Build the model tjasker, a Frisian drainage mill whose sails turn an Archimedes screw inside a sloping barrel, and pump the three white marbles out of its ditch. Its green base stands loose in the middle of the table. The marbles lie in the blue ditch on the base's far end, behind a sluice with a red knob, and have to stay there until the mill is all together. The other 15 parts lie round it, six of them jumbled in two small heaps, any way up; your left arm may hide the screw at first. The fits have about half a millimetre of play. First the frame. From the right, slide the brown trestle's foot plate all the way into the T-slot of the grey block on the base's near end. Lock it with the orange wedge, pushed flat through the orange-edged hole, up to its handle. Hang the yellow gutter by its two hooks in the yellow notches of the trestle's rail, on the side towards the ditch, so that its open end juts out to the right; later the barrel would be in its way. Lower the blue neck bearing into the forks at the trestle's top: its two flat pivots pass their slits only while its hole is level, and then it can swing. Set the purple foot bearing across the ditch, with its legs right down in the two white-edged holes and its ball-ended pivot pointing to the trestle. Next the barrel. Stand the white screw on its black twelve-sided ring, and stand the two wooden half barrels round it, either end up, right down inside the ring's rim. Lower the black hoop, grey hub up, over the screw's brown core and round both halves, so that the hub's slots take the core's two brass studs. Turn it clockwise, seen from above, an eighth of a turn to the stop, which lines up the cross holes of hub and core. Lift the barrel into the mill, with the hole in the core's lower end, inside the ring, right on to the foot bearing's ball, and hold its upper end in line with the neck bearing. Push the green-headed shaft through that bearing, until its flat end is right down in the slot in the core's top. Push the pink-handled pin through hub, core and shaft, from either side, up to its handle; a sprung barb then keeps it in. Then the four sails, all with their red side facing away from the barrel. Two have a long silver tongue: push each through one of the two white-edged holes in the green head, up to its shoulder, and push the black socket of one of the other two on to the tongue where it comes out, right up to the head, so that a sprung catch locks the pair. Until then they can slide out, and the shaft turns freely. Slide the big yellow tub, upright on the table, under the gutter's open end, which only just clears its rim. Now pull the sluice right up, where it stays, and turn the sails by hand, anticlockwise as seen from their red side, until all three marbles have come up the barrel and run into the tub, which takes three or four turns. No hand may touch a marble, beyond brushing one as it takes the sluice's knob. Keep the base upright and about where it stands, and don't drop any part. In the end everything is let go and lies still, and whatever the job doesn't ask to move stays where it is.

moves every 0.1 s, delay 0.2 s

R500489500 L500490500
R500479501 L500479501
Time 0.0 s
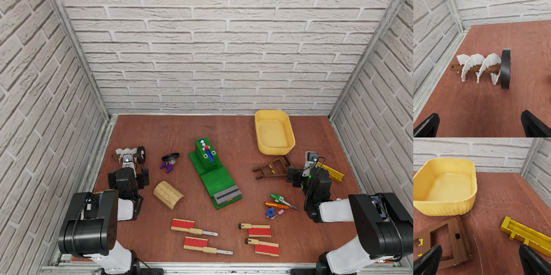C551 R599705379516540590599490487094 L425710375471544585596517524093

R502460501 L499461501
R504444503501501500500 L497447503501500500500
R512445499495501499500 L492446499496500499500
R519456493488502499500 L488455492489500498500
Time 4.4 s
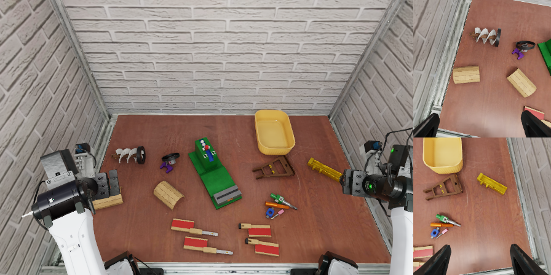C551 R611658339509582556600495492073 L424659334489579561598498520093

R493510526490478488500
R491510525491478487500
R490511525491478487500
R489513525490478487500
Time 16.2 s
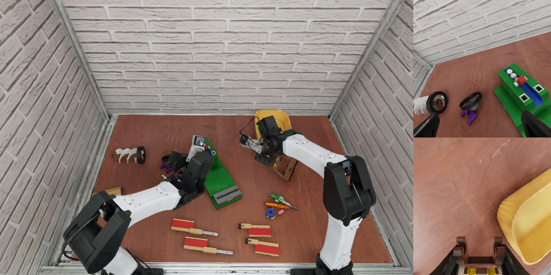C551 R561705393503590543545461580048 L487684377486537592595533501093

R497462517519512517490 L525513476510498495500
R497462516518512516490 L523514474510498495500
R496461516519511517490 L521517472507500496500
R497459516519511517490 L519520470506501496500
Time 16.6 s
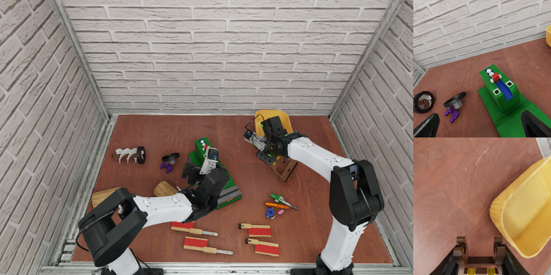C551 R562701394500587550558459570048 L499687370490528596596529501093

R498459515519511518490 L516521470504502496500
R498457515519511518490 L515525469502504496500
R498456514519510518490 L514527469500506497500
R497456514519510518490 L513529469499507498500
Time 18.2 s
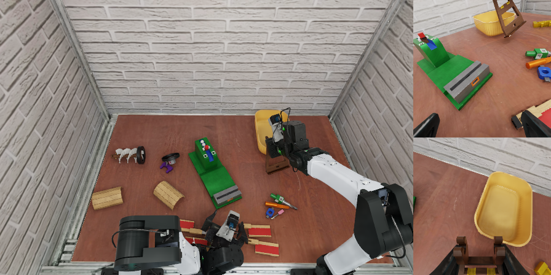C551 R567683397489561578595484527048 L522712328532529590591516462093

R504436500525508527490 L493513493498502503500
R495440491527504526490 L493512496499501503500
R485448482528499525490 L492512498499500504500
R476464475525494517490 L492512498499500504500
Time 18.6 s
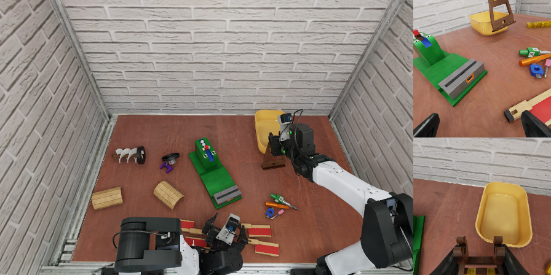C551 R569677395486550585599499517048 L522712326535530589590514459093

R469473474523490510490 L492512498499500504500
R466476474522488505490 L493510498499500504500
R476470483520491505490 L495507499
R478470482520491503490 L497503499
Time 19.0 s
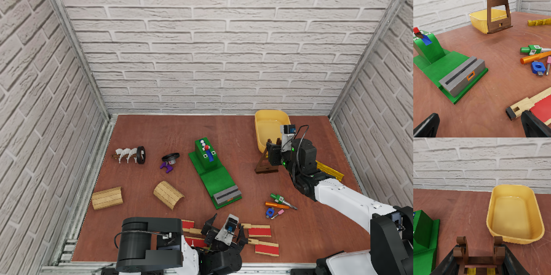C551 R564680386479541589598508520048 L521714326535531589590515459093

R478472480521490502490 L498502500
R475479472521488500490 L499502500
R481476480519491501490
R483474485519492502490
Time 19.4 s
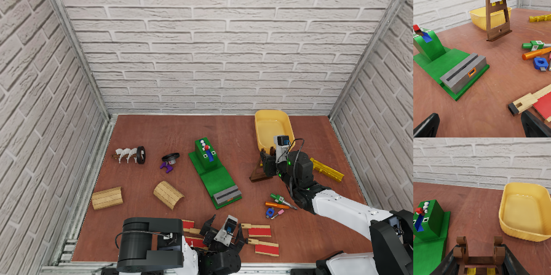C551 R559684379471537588596506529048 L520715326534532588590516459093

R484471488519493503490
R484475486518493503490
R485477487517494503490
R489473492517496504490
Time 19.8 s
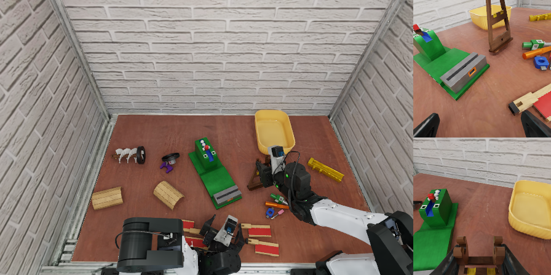C551 R555689373466535587593501536048 L520715326534532588590516459093

R490473496516497505490
R491475498514498505490
R492479498513499505490
R493481498512499504490
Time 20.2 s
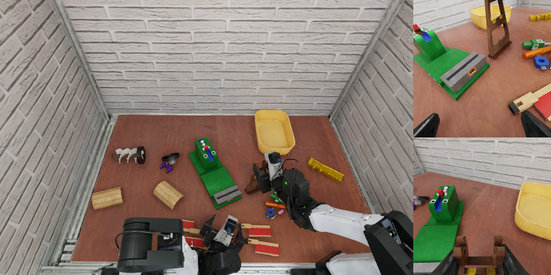C551 R552690370462532587591499541048 L520716326534532588590516459093

R494480498512500504490
R494481499512500504490
R494483498511500504490
R496483499510500504490
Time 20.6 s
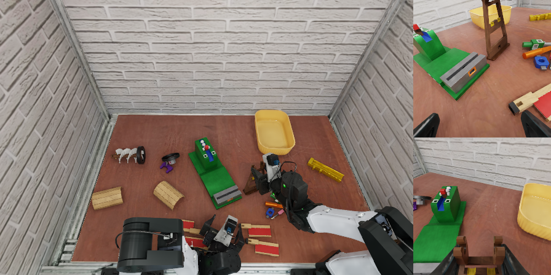C551 R550691369461530587591498541048 L520716326534532588590516459093

R497483498509500503490
R498483498508500503490
R498484498508500503490
R498484498508500503490
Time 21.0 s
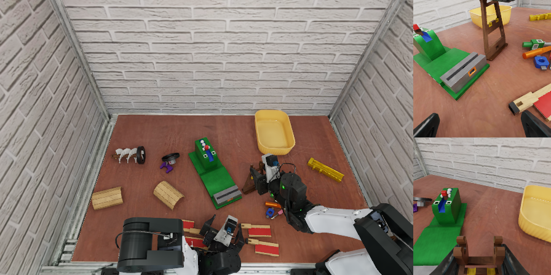C551 R550691369461528588591498541048 L520716326534532588590516459093

R498483498508500503490
R498484499508500503490
R498484500507499503490
R499484501506500503490
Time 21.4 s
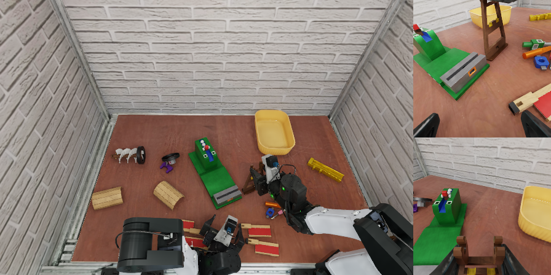C551 R549691369461527588591498541048 L520716326534532588590516459093

R499486502505500503490
R499490501503500502490
R499493501
R500495500
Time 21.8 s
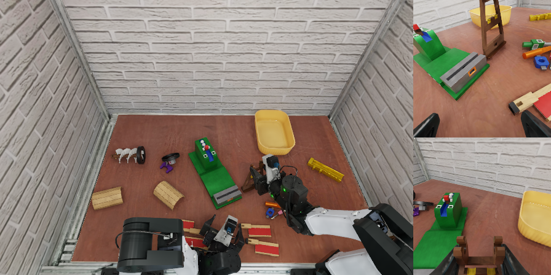C551 R549689369460523589591497541048 L520716326534532588590516459093

R500496500
R500497500
hold
hold
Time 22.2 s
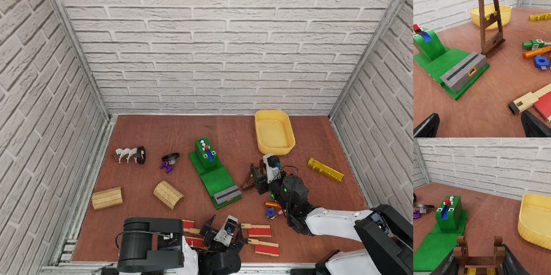C551 R549687369460521589591498541048 L520716326534532588590516459093

hold
R498502499
R497503498
R496504497499499501490
R497504497
R498505497
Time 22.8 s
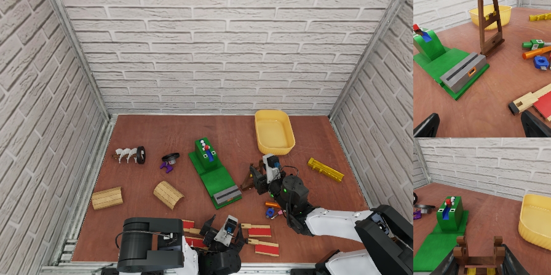C551 R548687368459521589591498542048 L520715326534532588590516459093

R497506496498500502490
R497506496
R497507496
R497507496
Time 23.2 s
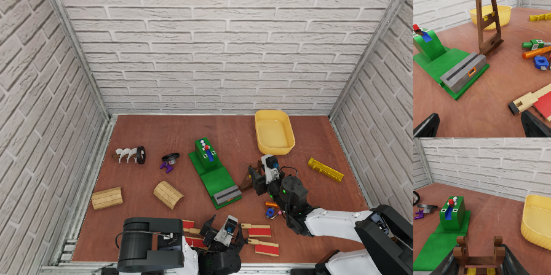C551 R547687368458520589590498543048 L520715326534532588590516459093

R497507497
R499508498
R500508499
R501508499
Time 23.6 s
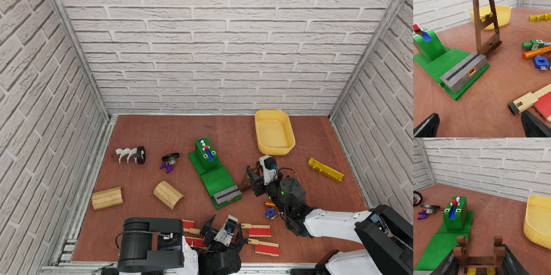C551 R545686367458520588590498543048 L520715326534532588590516459093

R501508499
R501508499
R501508499
R501508499
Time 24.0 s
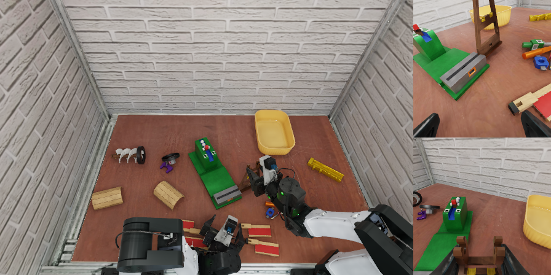C551 R545686367459520589590498543048 L520715326534532588590516459093

R500506499
R500503499
hold
hold
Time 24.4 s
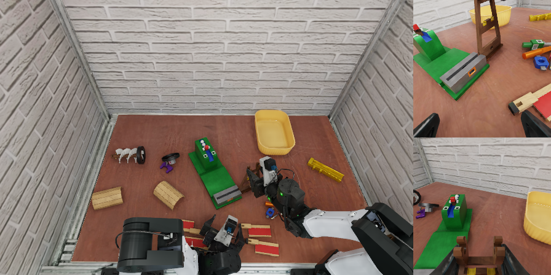C551 R546689366459522589591499542048 L520715326534532588590516459093

hold
R498499500
R497499499
R495499498
R492499497
R491499497
R489499497
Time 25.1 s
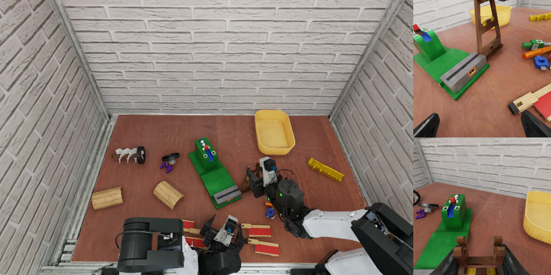C551 R546688366460521589591499541048 L520715326534532588590516459093

R487499496
R489499497
R491499498
R490499499
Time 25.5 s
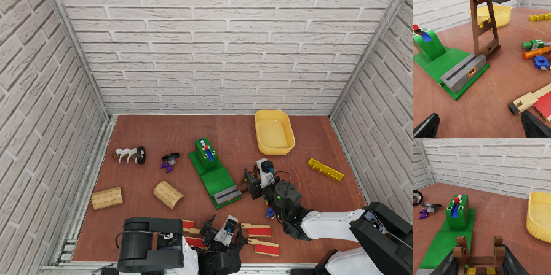C551 R543688364459521589591499542048 L520715326534532588590516459093

R490499499
R489499498
R487499498
R486499497
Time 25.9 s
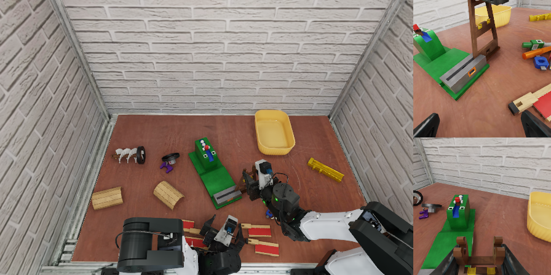C551 R542688364461520590592499540048 L520715326534532588590516459093

R484500496499497501490
R482500495499496501490
R500500500500500500490
R500500500
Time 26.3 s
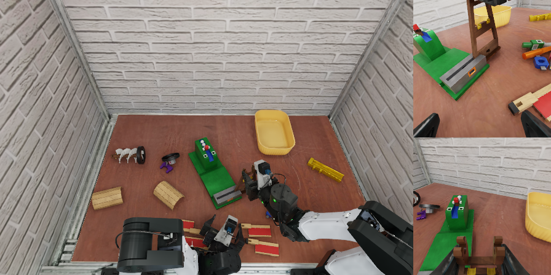C551 R541688364463520591592497538048 L520715326534532588590516459093

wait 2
R499501500
R498501501498497502490
R497501501498496502490
R495501501497495503490
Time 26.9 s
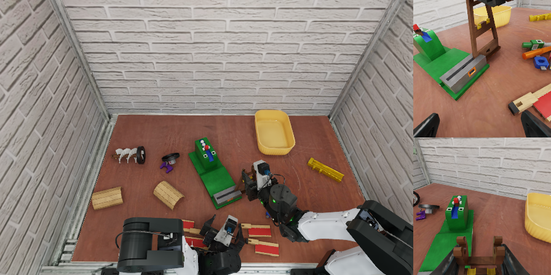C551 R541688364463519591592497538048 L520715326534532588590516459093

R494501500497495503490
R494501500497496503490
R494501499498496502490
R494501499498497502490
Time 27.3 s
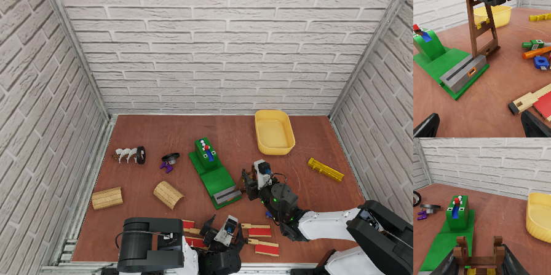C551 R541688364462520590592498539048 L520715326534532588590516459093

R495501500498497502490
R495501500498497502490
R495501499498497502490
R495501499498497502490
R495501499498497501490
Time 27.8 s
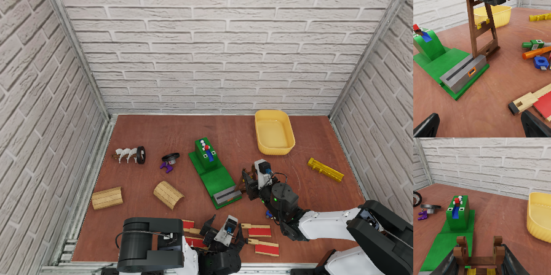C551 R542688364461520590592499540048 L520715326534532588590516459093

R495501499498497501490
R495500499
R495500498
R493500498499497501490
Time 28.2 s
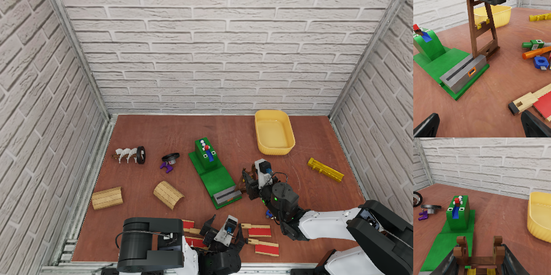C551 R542688364461520590592499540048 L520715326534532588590516459093

R492500498499497501490
R491501497499496502490
R490501497499495502490
R490501497499495502490
R490501497499495502490
R490501497499495502490
R490501497499495502490
R490501497499495502490
R490501497499495502490
R490501497499495502490
R490501497499495502490
R488501495499496502490
R486501494500497501490
R484501493500497501490
R484502492500497501490
R483502491499496501490
R482501490499495501490
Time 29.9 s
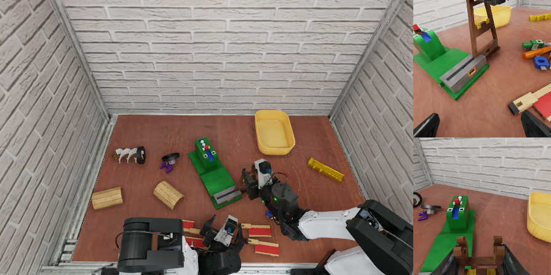C551 R541688364462520590592499539048 L520715326534532588590516459093

R480500490499495501490
R479500490499494501490
R477500491499494502490
R475500491498493502490
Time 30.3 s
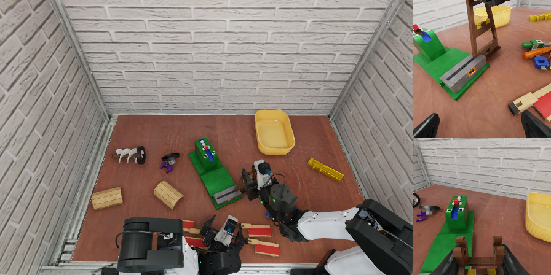C551 R541688364464519591593498537048 L520715326534532588590516459093

R474501491498493502490
R500500500500500500490
R500500500
R500500499
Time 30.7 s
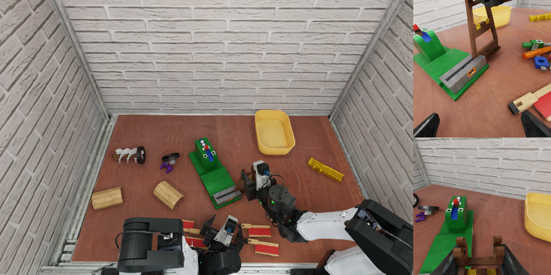C551 R541688363465519592593498536048 L520715326534532588590516459093

hold
R502499500500501500490
R505499501501502500490
R507498502501503500490
R507498502501503500490
R506498502501503500490
R506498501501503500514
R506498501501503500514
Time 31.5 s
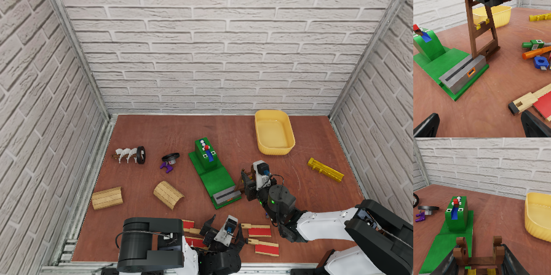C551 R541688363465519592593498536048 L520715326534532588590516459093

R506498501501503500513
R508498502502504498500
R507498502502504497500
R507499502502503497500
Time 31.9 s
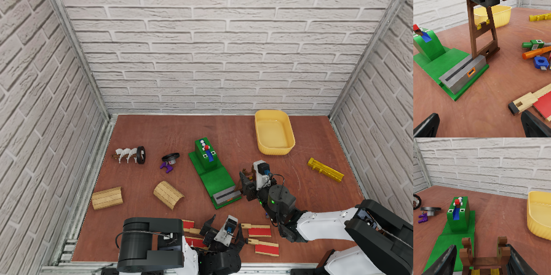C551 R540688363464519591593501537059 L520715326534532588590516459093

R506499501502503498500
R505499501502502498500
R504499500
R503500500
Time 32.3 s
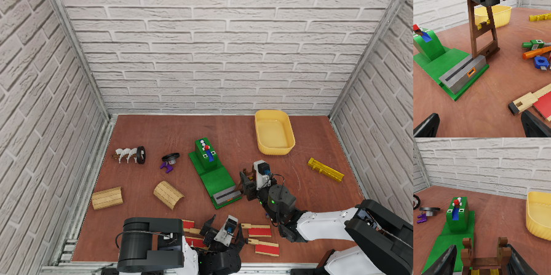C551 R541688364465519592593500536059 L520715326534532588590516459093

R502501500
hold
hold
hold
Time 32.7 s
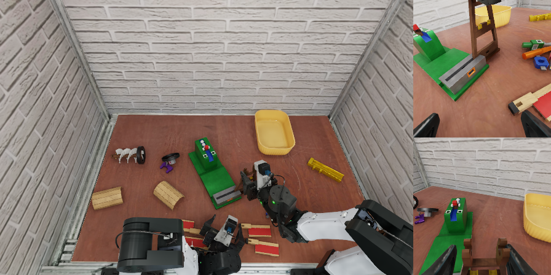C551 R541687363466518592594498535059 L520715326534532588590516459093

hold
R501501494 L497498511499498502500
R501500488499499499500 L495496522497496503500
R506498483 L490493534496494505500
R508496481499499498500 L488489539494494506500
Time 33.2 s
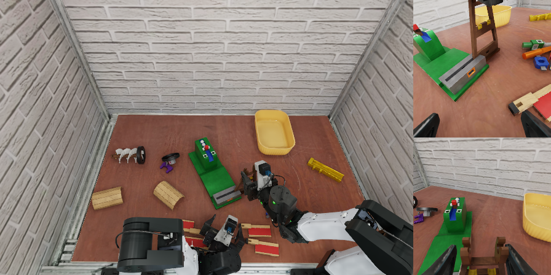C551 R542687363466518592594498535059 L520716327533533588590517460093

R510501481497499496500 L488488537494495507500
R518505485496501493500 L486488535493496507500
R526508489495503490500 L482491532492497508500
R533510492495504488500 L478491533491496508500
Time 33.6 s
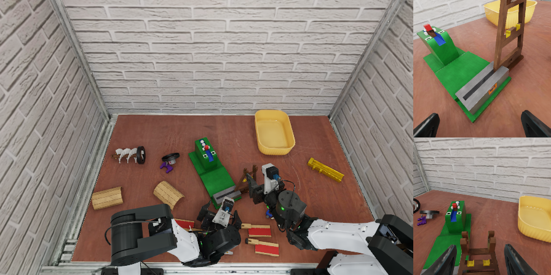C551 R546683358466514593594499534059 L516712340523538590593518469093

R524513496494503489500 L486493520493499507500
R523520497492502487486 L485492519493499506500
R524525498489501485486 L480491519493499506500
R531525498488502485491 L474486526492497505500
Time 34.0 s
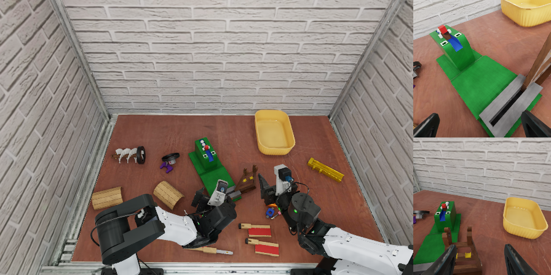C551 R556680356473515595596494528057 L510709351515545588594521474093

R519521496490499488500 L480487520495497503500
R505528500486495489500 L481487516494498502500
R496535506483492489500 L477488515493499503500
R495534512482491490500 L469484520492497503500
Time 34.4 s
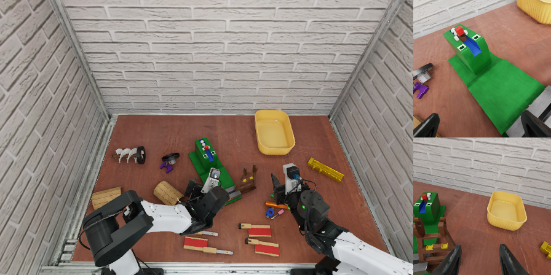C551 R565682357480522596596486523047 L503706359508550586595523478093

R492520509487492494500 L477484516495498501500
R489517510488490497500 L478484511495499501500
R488516512488490499500 L474486509493499502500
R489522517485490498500 L467482513493497501500
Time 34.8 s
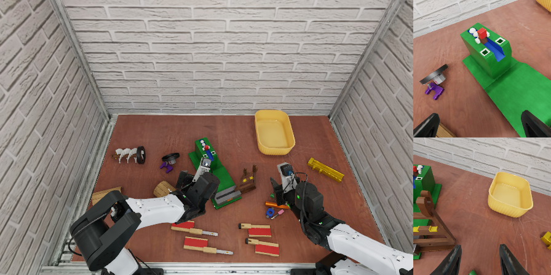C551 R567692360480538590594481529047 L494703365502555583596523482093

R489517510488491499500 L475482511495498500500
R489517509489490500500 L476483506495499500500
R490520510487490501500 L472485504494499500500
R492526515484490502500 L465481506493498500500
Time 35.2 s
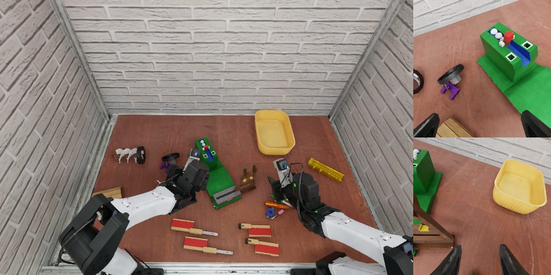C551 R566698365477549584592483535047 L485699370498560580596523485093

R491519510488492502500 L473482505496498499500
R489520508489491503500 L475481501496499499500
R488522508489491504500 L473483497494499499500
R489528514487492504500 L464478497494498498500
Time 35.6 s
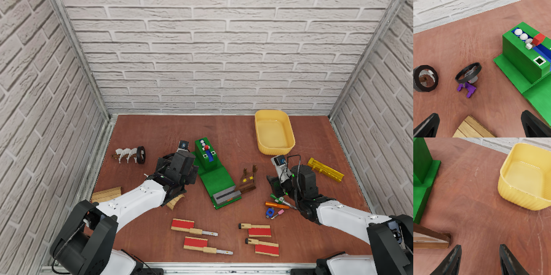C551 R567704369474558577591488541047 L475695373494564577597522489093

R490519510490493504500 L473480498496498498500
R486512507494494504500 L475481494496499498500
R484507505496494503500 L473482490495499498500
R482510507497495503500 L465479489494498497500
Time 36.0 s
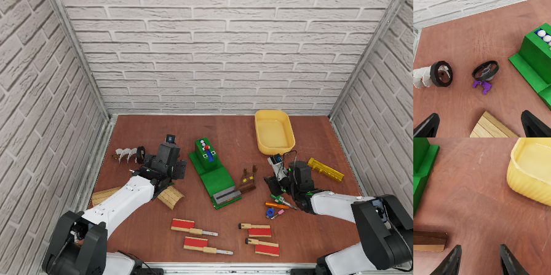C551 R566712372470566569589494545047 L464690373491568573598520493093

R485507506498496502500 L474480491497498498500
R486504505499496503500 L477480488497499497500
R486500505500496503500 L476482484496500497500
R486500505500496503500 L467478481495498496500
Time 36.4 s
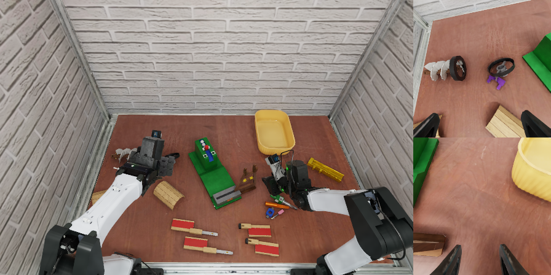C551 R565715374469568567589495546047 L454685372489571570598518497093

R486500504499496502500 L476479485497498497500
R487500503499496502500 L481480482497499497500
R488499502499497502500 L481482477496500496500
R489501501499497502500 L472479473496498495500
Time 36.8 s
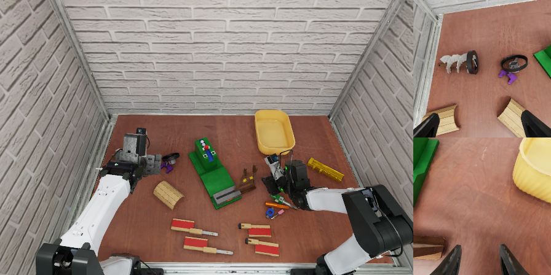C551 R564716375468567567588495546047 L444680368487574566599516502093

R489501501498497502500 L480481478498498496500
R490501501498497502500 L485481475499499496500
R492501500498497502500 L487483471498500495500
R494501499498498502500 L480479466497498494500
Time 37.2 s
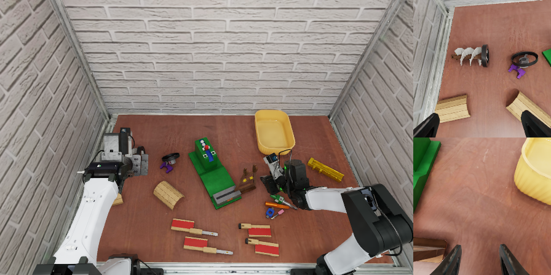C551 R563715375468567567588495547047 L435675362486576564599512507093

R496503497 L486480474499499496500
R498503498 L493481471499500495500
R500502498 L495484466498500494500
R501502499 L491481462499498493500
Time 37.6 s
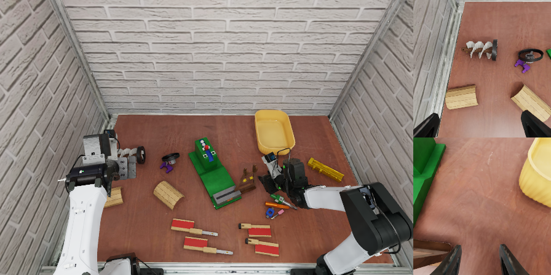C551 R561715376465566566587497549047 L428670355485577562599509512093

L494482469500499495500
L501486472500500495500
L505490475499501495500
L505490476500501495500
